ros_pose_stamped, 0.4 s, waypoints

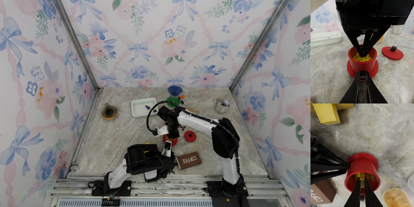R 280 -18 58, 1 1 -100, 99 15 1, 9. L 230 -4 30, 94 -27 -21, -27 -96 1, 13. Camera -120 83 879, 63 0 -78, 0 -100 1
right_pose: {position: {x: 0.2799, y: -0.0184, z: 0.0584}, orientation: {x: 0.653, y: 0.757, z: 0.008, w: 0.001}}
right_gripper: {position: 0.0089}
left_pose: {position: {x: 0.2298, y: -0.0045, z: 0.0304}, orientation: {x: 0.771, y: -0.101, z: 0.623, w: 0.091}}
left_gripper: {position: 0.0127}

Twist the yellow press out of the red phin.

right_pose: {position: {x: 0.2812, y: -0.0184, z: 0.0544}, orientation: {x: 0.876, y: 0.481, z: 0.008, w: 0.000}}
right_gripper: {position: 0.0000}
left_pose: {position: {x: 0.2291, y: -0.0043, z: 0.0276}, orientation: {x: 0.774, y: -0.110, z: 0.618, w: 0.084}}
left_gripper: {position: 0.0000}
